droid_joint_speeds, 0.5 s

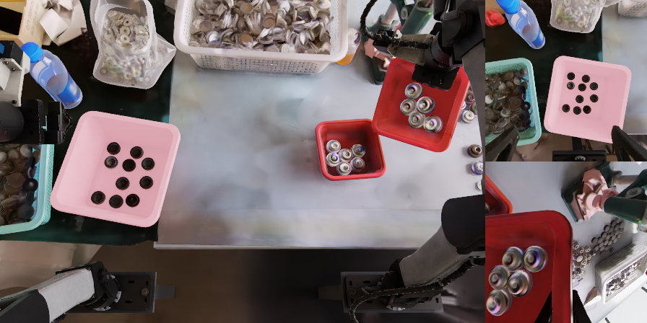R joints 2 104 114 -79 17 -66, 400 -348 266, 34 -28 -90, 82 -37 43, 16. L joints 12 77 97 -85 5 12, 268 352 312, 44 0 -90, -2 -100 -1, 93. Camera -2 9 863, 34 0 -94, 0 -100 -1

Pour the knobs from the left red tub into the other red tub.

[0.07, -0.07, -0.17, 0.17, 0.16, 0.02, 1.00, 0.00, 0.00, 0.00, 0.00, 0.00, 0.00, 0.00]
